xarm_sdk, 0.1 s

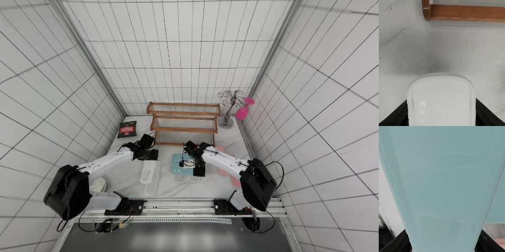R 190 -118 80, -1 -1 -100, 100 -6 -1, 72. L 284 201 73, 33 -1 -95, -3 -100 0, 73. Camera -55 -59 791, 65 0 -76, 0 -100 0
right.set_servo_cartesian([190.3, -118.5, 80.1, -179.6, 0.5, 86.6])
right.set_gripper_position(663)
left.set_servo_cartesian([284.5, 200.8, 73.4, 179.8, -19.0, -1.6])
left.set_gripper_position(666)

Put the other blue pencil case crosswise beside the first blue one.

right.set_servo_cartesian([194.0, -112.3, 81.3, -180.1, -0.1, 89.6])
right.set_gripper_position(285)
left.set_servo_cartesian([284.5, 200.8, 73.4, 179.7, -19.1, -1.6])
left.set_gripper_position(298)
